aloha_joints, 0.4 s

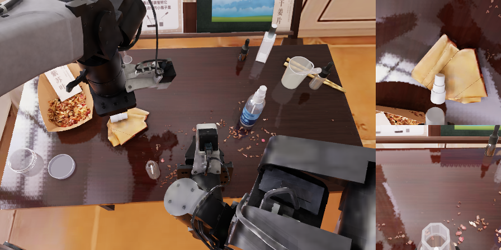R joints 63 109 14 64 57 28, 252 -43 36, 95 1 -30, 1 -100 0, 24. L joints -23 99 73 -58 -7 49, 316 124 93, 15 7 -99, -94 -31 -16, 19. Camera 49 -2 551, 42 -2 -91, -3 -100 2
[-0.394, 1.721, 1.280, -1.015, -0.114, 0.859, 0.20, 1.094, 1.901, 0.248, 1.109, 1.002, 0.482, 0.26]

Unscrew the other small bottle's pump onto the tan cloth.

[-0.392, 1.726, 1.264, -1.045, -0.114, 0.860, 0.06, 1.096, 1.887, 0.257, 1.053, 1.012, 0.497, 0.15]
